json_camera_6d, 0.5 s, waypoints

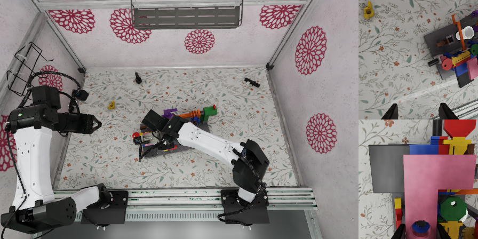R -83 88 803, -28 25 93, -19 -96 20, 28. L -325 17 705, 30 7 95, 95 9 -31, 44. Camera 905, -2 -44 -90
{"right": {"position": [-0.083, 0.088, 0.803], "rotation": [-0.941, 0.120, -0.316, -0.189, -0.962, 0.197], "gripper": 0.028}, "left": {"position": [-0.325, 0.017, 0.705], "rotation": [0.109, -0.993, 0.036, 0.947, 0.092, -0.307], "gripper": 0.044}}

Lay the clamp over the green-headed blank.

{"right": {"position": [-0.083, 0.090, 0.807], "rotation": [-0.943, 0.119, -0.312, -0.189, -0.961, 0.204], "gripper": 0.000}, "left": {"position": [-0.325, 0.017, 0.705], "rotation": [0.109, -0.993, 0.036, 0.947, 0.092, -0.308], "gripper": 0.044}}
